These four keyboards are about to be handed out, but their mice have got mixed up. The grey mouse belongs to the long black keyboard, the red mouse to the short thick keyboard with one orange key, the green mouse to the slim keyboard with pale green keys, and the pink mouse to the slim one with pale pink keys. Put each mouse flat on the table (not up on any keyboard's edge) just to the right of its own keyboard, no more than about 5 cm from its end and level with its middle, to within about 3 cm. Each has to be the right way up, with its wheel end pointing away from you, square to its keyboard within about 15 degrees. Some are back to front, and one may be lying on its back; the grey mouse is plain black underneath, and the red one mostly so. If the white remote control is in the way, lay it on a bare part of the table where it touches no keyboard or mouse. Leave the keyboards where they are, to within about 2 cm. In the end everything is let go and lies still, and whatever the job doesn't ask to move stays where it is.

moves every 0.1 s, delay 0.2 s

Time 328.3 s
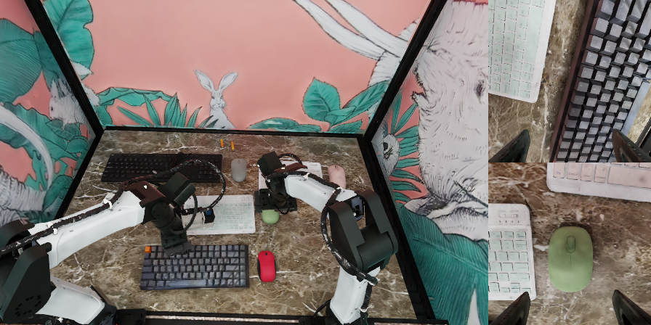C550 R528699366496597523600503507081 L462693335520598506529500404081

R503489485497502498500
R504496490498502498500
R504500494498501498500
R502502498
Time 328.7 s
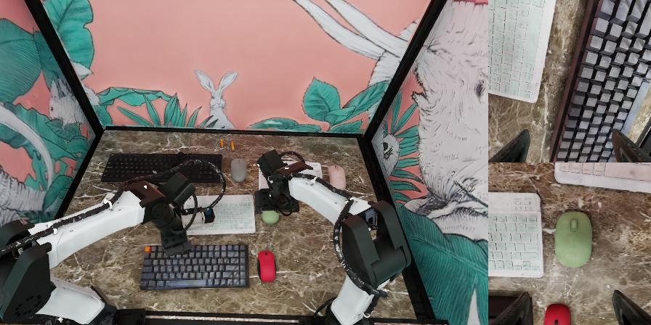C550 R528693362496597522600503507081 L462693335520598506529500404081

R502502499
R502502499
R502502499
R501502500
R501502500
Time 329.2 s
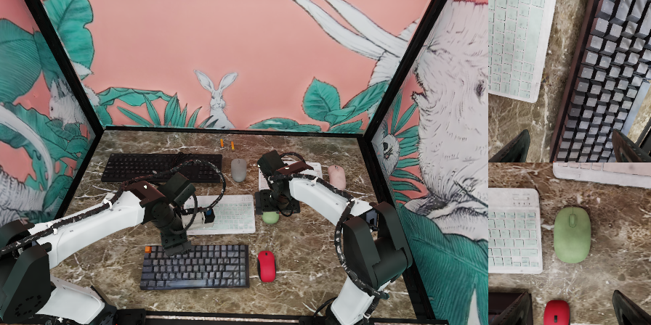C550 R528693361496598522600503507081 L462693335520598506529500404081

R501502500
hold
hold
hold
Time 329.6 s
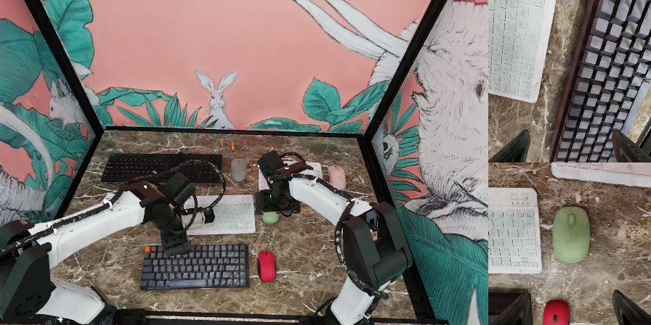C550 R528693361497598522600502506081 L462693335520598506529500404081

hold
hold
hold
hold
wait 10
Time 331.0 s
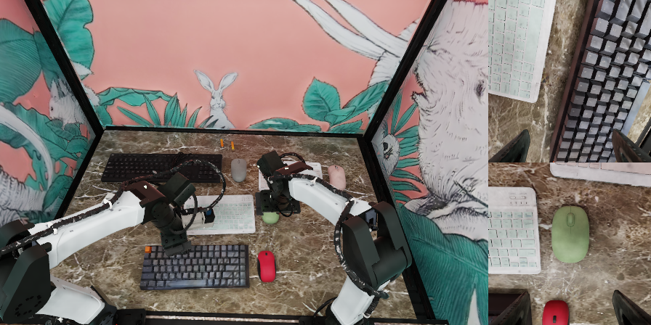C550 R529693361497598521600502506081 L462693335520598506529500404081

done
